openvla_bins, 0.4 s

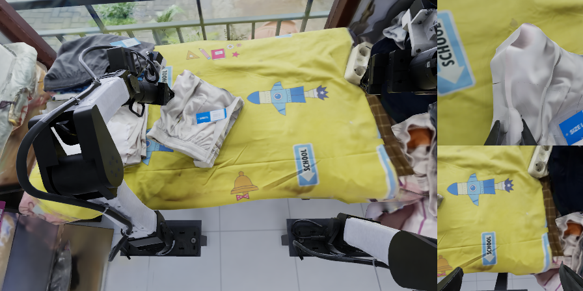R 325 -122 454, 10 -10 99, 99 0 -10, 92. L -159 -163 773, 43 -14 89, 90 18 -41, 16. Camera 724, -9 -38 -92

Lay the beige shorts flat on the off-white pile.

128 128 128 128 128 128 255 129 129 129 127 129 129 0
